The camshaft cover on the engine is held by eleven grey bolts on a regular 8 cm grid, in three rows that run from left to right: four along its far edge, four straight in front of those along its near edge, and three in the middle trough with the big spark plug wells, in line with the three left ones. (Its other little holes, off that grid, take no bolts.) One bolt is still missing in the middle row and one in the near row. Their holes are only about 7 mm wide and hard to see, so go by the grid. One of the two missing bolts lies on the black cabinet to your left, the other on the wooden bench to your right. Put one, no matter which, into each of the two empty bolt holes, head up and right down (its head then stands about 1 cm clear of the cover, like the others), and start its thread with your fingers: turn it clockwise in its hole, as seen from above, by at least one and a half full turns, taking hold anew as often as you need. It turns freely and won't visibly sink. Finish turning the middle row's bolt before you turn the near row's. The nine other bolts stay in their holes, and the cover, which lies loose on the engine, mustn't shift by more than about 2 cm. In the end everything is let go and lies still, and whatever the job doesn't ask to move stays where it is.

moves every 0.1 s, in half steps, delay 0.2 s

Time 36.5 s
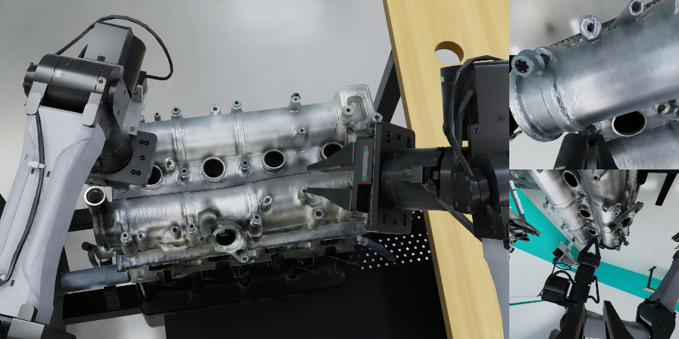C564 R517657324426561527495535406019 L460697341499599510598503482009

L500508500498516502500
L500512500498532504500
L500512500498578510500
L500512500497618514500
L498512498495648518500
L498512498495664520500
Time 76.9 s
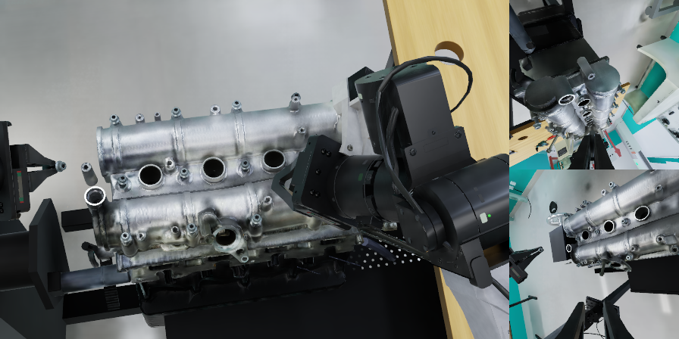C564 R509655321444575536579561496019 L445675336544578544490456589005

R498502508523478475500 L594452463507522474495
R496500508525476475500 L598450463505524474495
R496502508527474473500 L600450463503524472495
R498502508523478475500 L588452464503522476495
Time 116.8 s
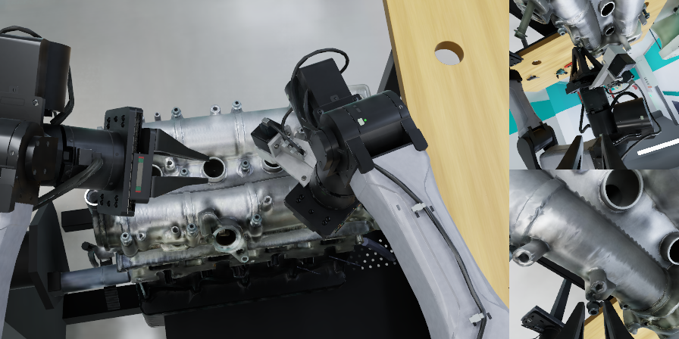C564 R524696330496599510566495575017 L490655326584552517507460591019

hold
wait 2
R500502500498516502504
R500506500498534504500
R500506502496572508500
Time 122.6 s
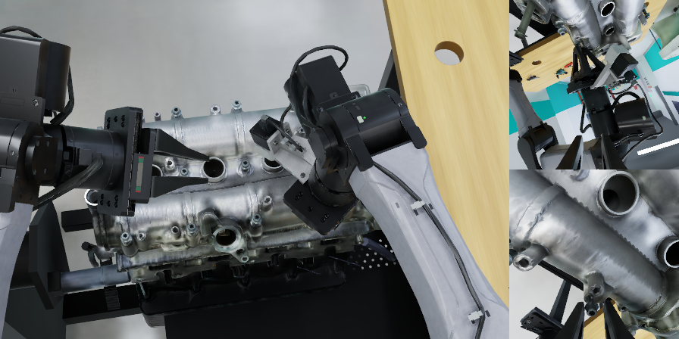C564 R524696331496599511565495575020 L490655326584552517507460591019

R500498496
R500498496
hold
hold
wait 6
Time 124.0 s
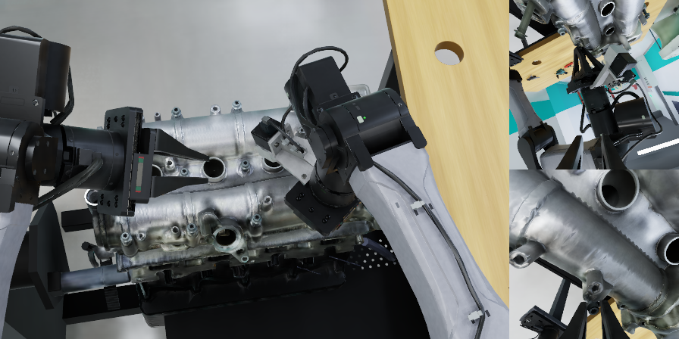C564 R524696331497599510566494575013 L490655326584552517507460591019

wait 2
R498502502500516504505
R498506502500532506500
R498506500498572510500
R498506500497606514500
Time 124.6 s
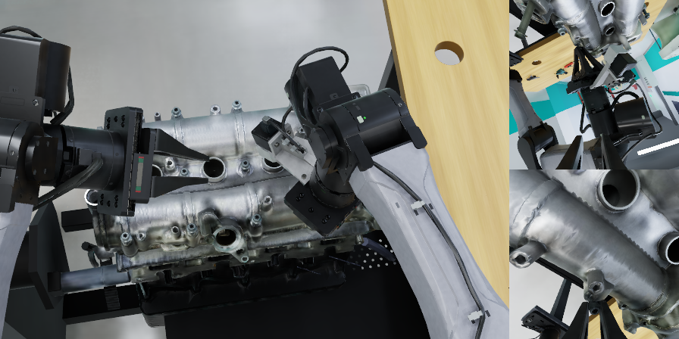C564 R524696331497599510567495574012 L490655326584552517507460591019

R498506502495632516500
R498504502493644518500
R498504502493652518500
R498504502493654518500
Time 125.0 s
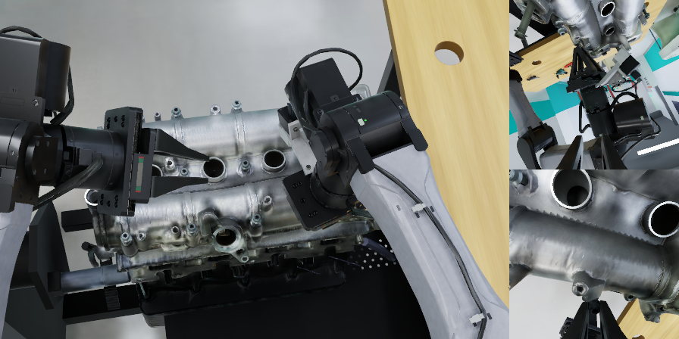C564 R524696331496599510593500538012 L490655326584552517507460591019

R498504502493656518500
R498504504493656518500
R498504504493658520500
R498504504493658520500
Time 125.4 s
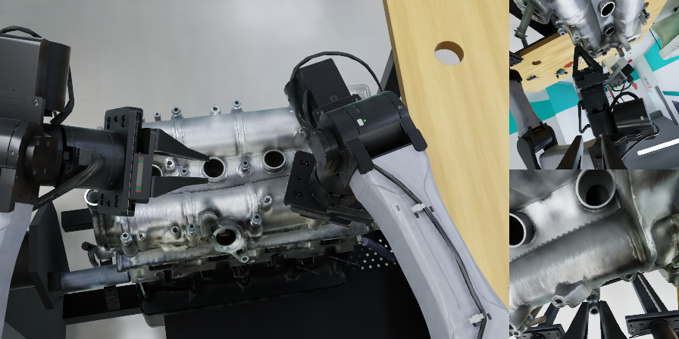C564 R523696331496599510595507469012 L490655326584552517507460591019

R498504504493658520500
R498504504493658520500
R498502504493632516500
R498498502495608512500
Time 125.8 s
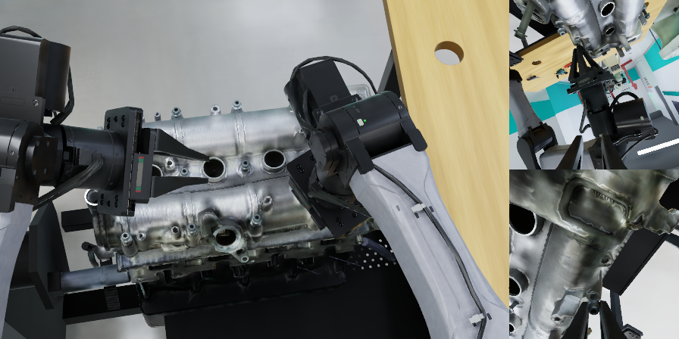C564 R523696331495599510549511414012 L490655326584552517507460591019

R500498502496570508514
R500498502498542506508
R500498502498524502500
R500498508502514502500
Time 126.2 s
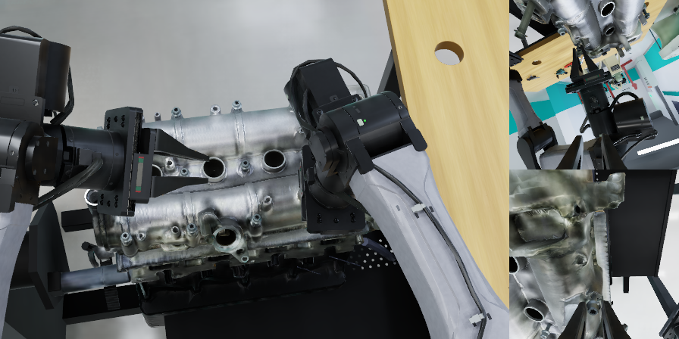C564 R523696331495599510504510401019 L490655326584552517507460591019

R500498508502510500500
R500498508502506500500
R500498508
R500482508508502502500
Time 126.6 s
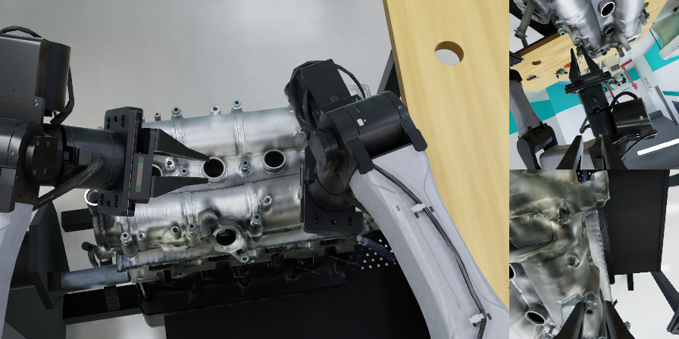C564 R523696330495599509497509400020 L490655326584552517506460591019

R500468508512502503500
R500468506514458497500
R500472506516416491500
R500478506517378485500
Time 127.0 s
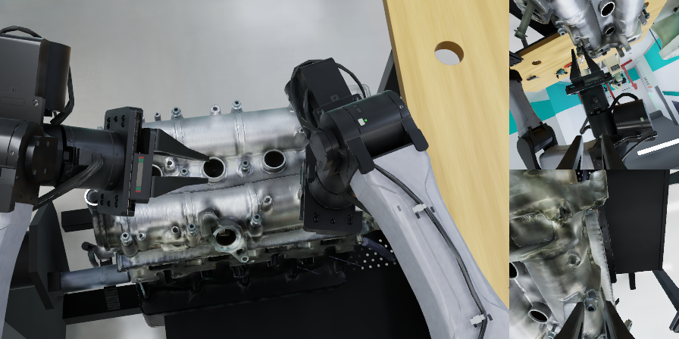C564 R523695331494599510497510401020 L490655326584552517506460591019

R502482504517358481500
R502484502517348479500
R502484502519344479500
R502484502519342479500
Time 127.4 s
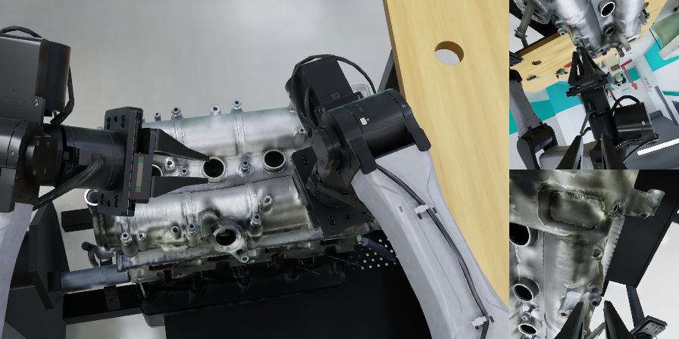C564 R523694331494599511538512408020 L490655326584552517507460591019

R500484502519340479500
R500484502517340477500
R500486500517340477500
R502486500517338477500
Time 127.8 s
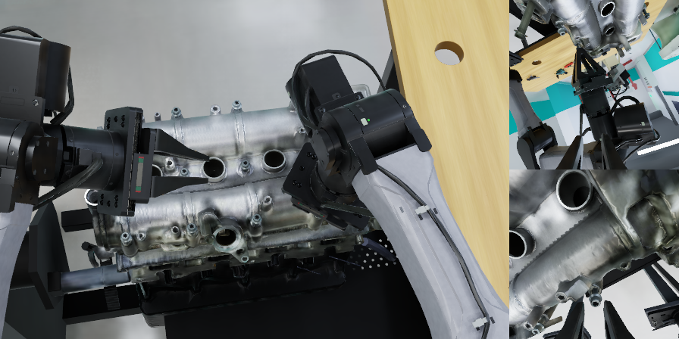C564 R523694331494599511593509465020 L490655326584552517506460591019

R502486502517338479500
R500492502513372483500
R500498500507408488500
R500504500504436492500
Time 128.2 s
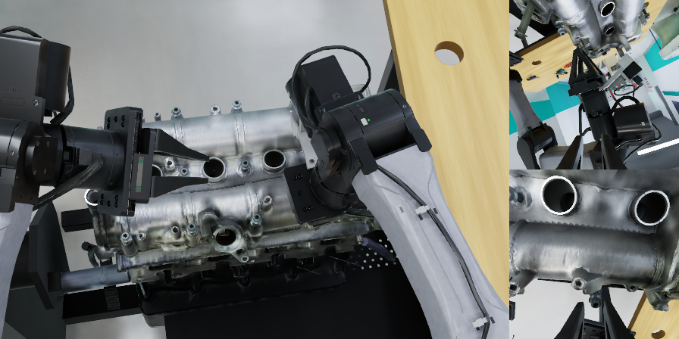C564 R523694330495599511596502529020 L490655326584552517506460591019

R500504500502456494500
R500510500502458494500
R500514500500456492500
R500514500498464494500
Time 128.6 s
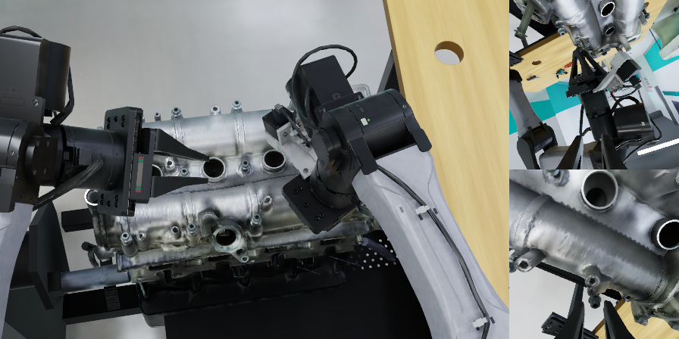C564 R523694330495599511577497563020 L490655326584552517506460591019

R500514498498476494500
R500514500498484496500
R500514500498488496500
R500514500498490496500
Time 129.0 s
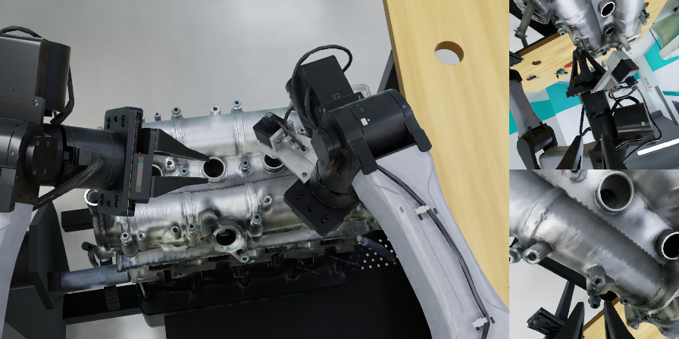C564 R523694330495599511569495573020 L490655326584552517506460591019

R500514500498492496500
R502514500498494498500
R502510502
R500506504
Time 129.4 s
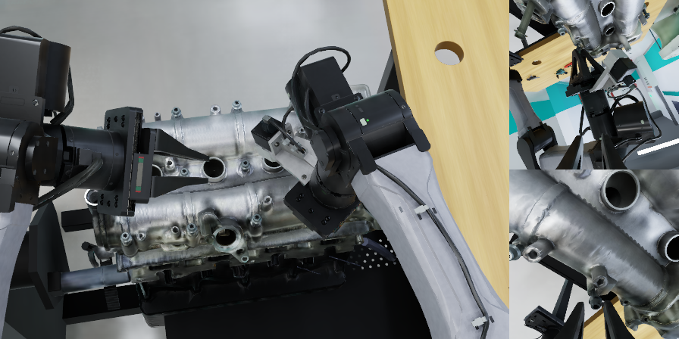C564 R524695330495599510566495575020 L490655326584552517506460591019

R498500506
R498500506
hold
hold
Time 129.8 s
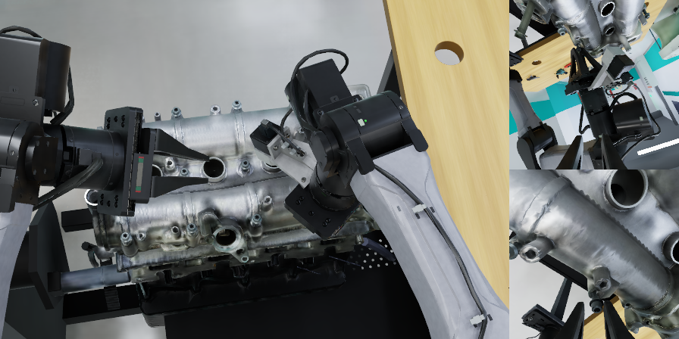C564 R524696330496599509565496576020 L490655326584552517506460591019

hold
hold
hold
R500498500500502500488
R500498500500502500488
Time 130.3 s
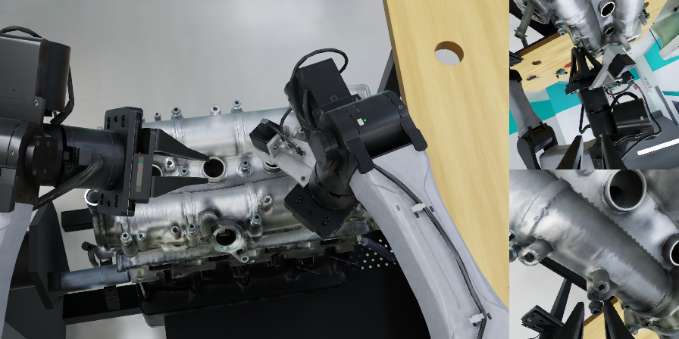C564 R523696330495599510565495576020 L490655326584552517506460591019

R500498500500502500494
hold
hold
hold
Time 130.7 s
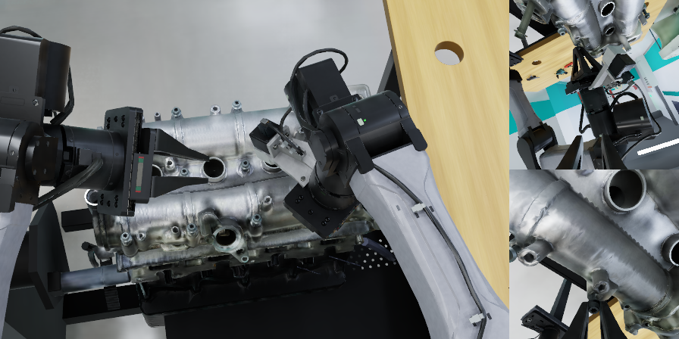C564 R523696330495599510565495576012 L490655326584552517506460591019

R500502500498518502504
R500506500498534504500
R500506500496572508500
R500506500495604512500
R500506500493628514500
R500506500493640516500
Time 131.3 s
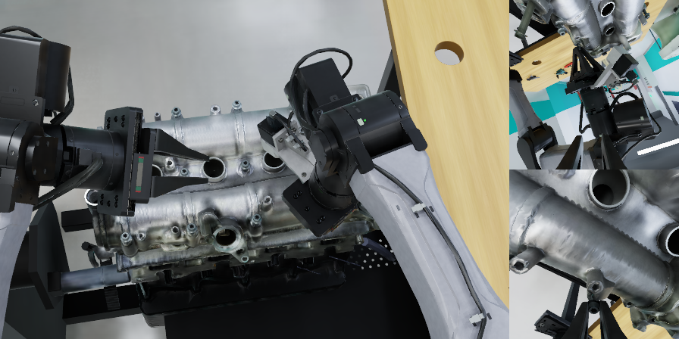C564 R523696330495599510578497562012 L490655326584552517506460591019

R500506500491646516500
R500506500491650516500
R500506500491650518500
R500506500491652518500
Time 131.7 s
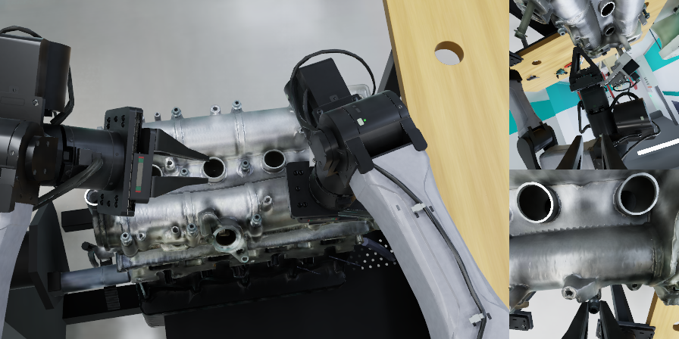C564 R523696330495599510600504502012 L490655326584552517506460591019

R500506500491652518500
R500506500491652518500
R500506500491652518500
R500506500491652518500
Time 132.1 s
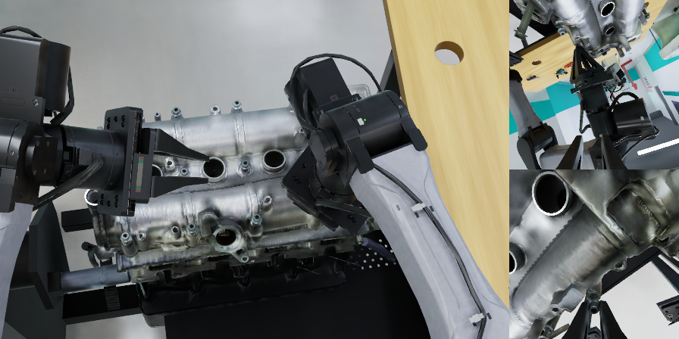C564 R523696331495599510576510436012 L490655326584552517506460591019

R500502500493630514500
R500498500495604512500
R500498500496568508514
R500498502498540504508
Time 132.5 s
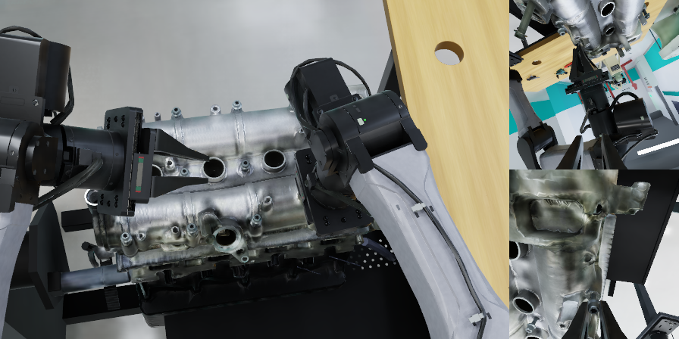C564 R523696331495599510525511404012 L490655326584552517506460591019

R500498502498522502500
R500498504502512502500
R500496506502508502500
R500494506
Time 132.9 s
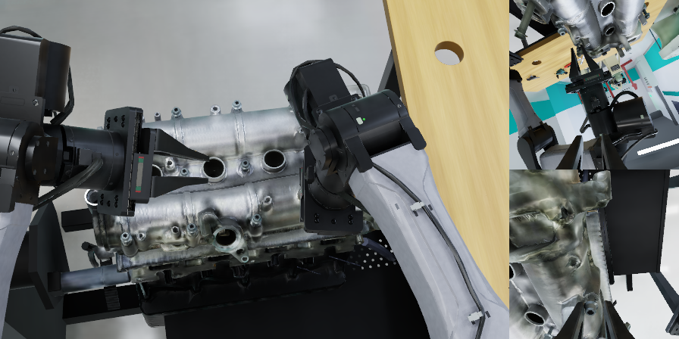C564 R523696331495600508498508400020 L490655326584552517506460591019

R500494504
R500480504508502502500
R500464504514500503500
R502468504516456497500
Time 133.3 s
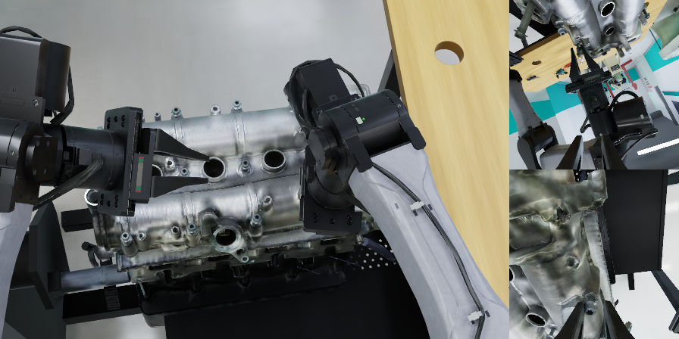C564 R523696331495600508495508400020 L490655326584552517506460591019

R502470502518414491500
R502474502517378485500
R502476500519358483500
R502476498519348481500
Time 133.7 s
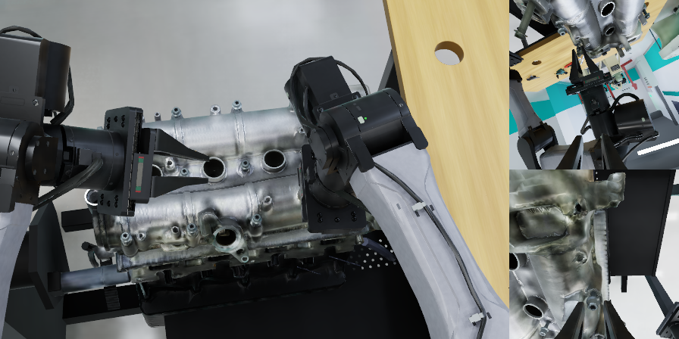C564 R523695331494599509514510402020 L490655326584552517506460591019

R502478498519342481500
R498478498519340481500
R496478498517338481500
R496480498517338481500
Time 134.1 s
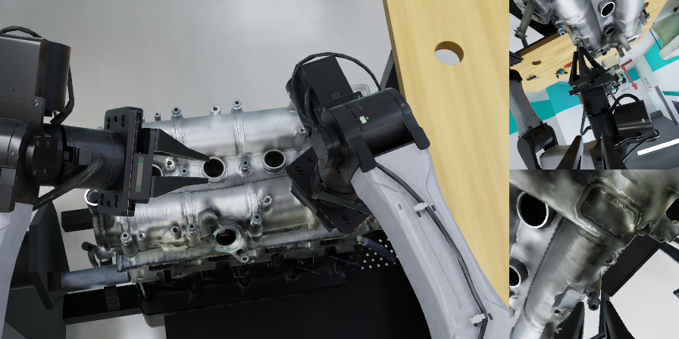C564 R524694331496599510574510433020 L490655326584552517506460591019

R494480498517336481500
R496480496517336481500
R496482494515336479500
R496488492511372485500
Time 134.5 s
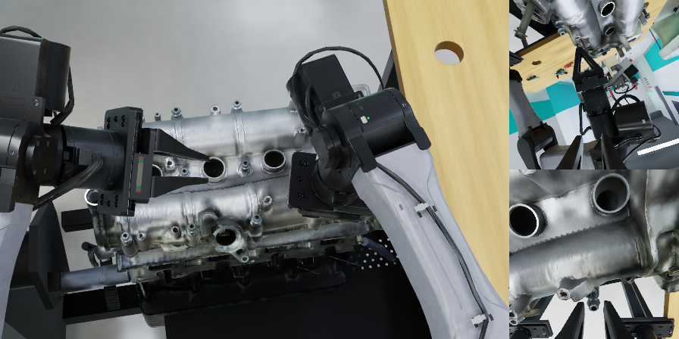C564 R524694331496599511600504501020 L490655326584552517506460591019

R496494492507406490500
R496500492504434494500
R496502492502454496500
R498506490498456494500
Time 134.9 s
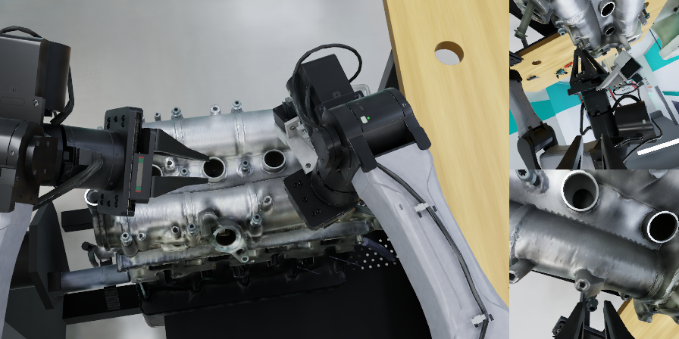C564 R524694331496599512584497554020 L490655326584552517506460591019

R498512490496454494500
R498512490496462494500
R498510490496472496500
R498510490496482498500
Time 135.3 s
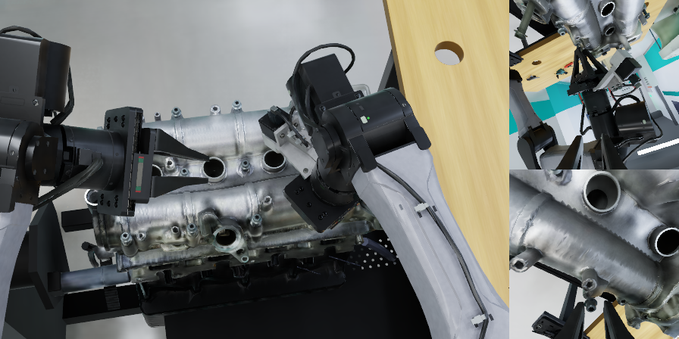C564 R524694331496599512573495568020 L490655326584552517506460591019

R498510490496486498500
R498510490496488498500
R497510488496490498500
R498510490496492500500
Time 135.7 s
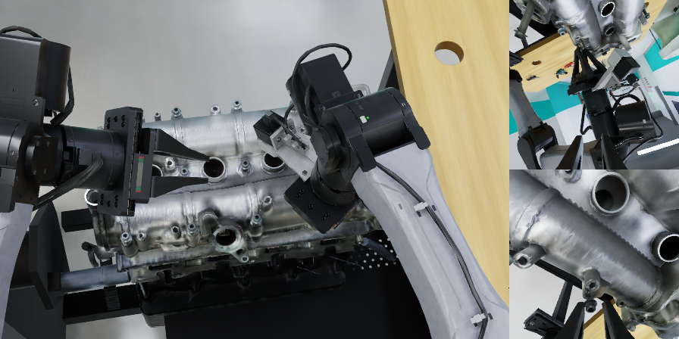C564 R524694331496599512568494573020 L490655326584552517506460591019

R500506492
R498500496
R498498498
R498498498
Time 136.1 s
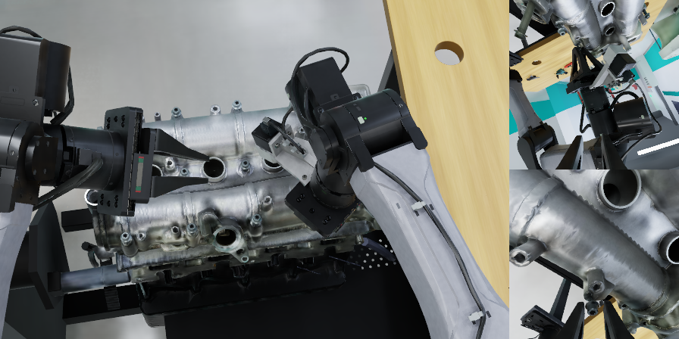C564 R524696331497599510565495575020 L490655326584552517506460591019

R498498498
R498496498
R498494498
R498494498
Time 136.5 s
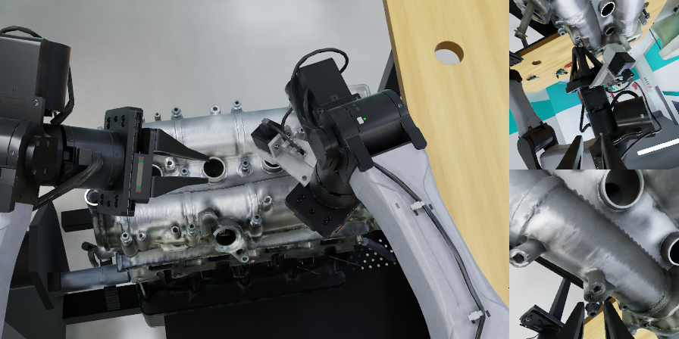C564 R524696330497599510565495576020 L490655326584552517506460591019

R498494498
R498494498
R498494498
R500496498
R500496500
R500496500
R500496500
R500496500
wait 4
R500498500500502500488
R500498500500502500488
